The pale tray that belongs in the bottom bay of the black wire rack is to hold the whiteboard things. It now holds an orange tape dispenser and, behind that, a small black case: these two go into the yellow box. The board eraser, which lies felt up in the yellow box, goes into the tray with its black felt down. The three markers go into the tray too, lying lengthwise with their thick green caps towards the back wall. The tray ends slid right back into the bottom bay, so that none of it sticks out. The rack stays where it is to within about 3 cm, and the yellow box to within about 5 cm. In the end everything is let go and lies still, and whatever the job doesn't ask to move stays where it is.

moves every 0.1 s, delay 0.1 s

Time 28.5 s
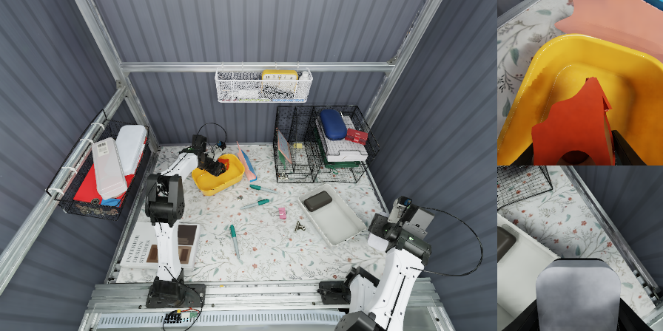C551 R621682331532576556587499452060 L467708415540581542577495436056

L515504523514504494490
L515495524515504495490
L515488524515504495490
L513492520512503496490
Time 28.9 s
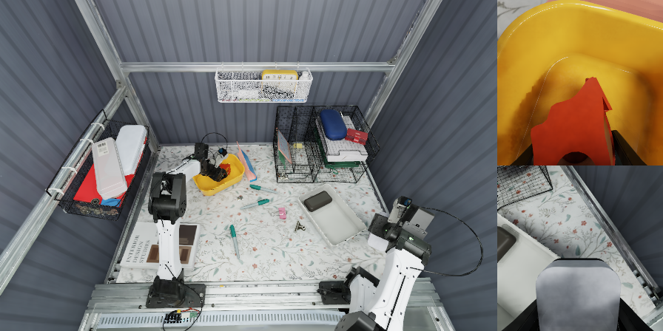C551 R621682331532576556587499452060 L468718416542579544576495435057

L512497516510503497490
L510496512508503497490
L509495509506503498490
L509495507504503498490
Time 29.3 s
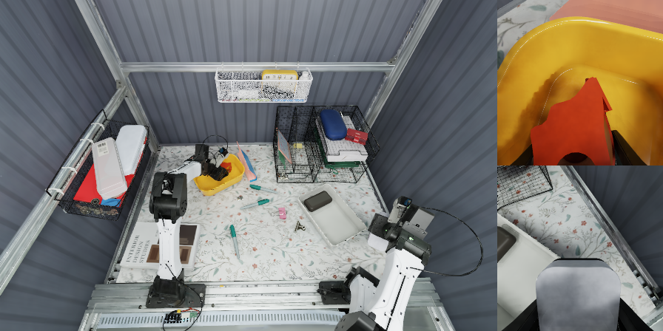C551 R621682331532576556587499452060 L469718419544576548575498434056

L509494506503502498490
L509494506503502498514
L509494506503502498511
L508494506503502498509
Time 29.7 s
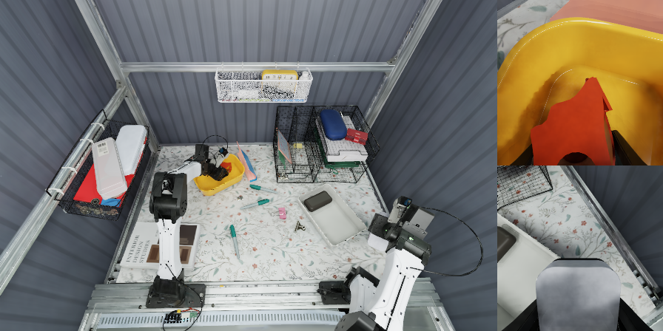C551 R621682331532576556587499452060 L469720419544576548575498434062

L507486508505502498500
L504481508505501498500
L503482508505501498500
L503483508505501498500
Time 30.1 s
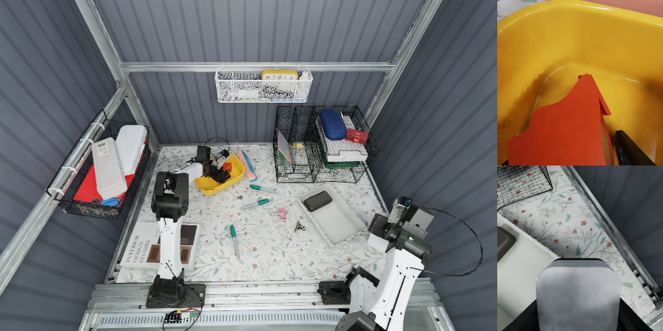C551 R621682331532576556587499452060 L471721419545576547574498433067

L502486506504501498500
L501489504503500499500
L500491502
L499492502
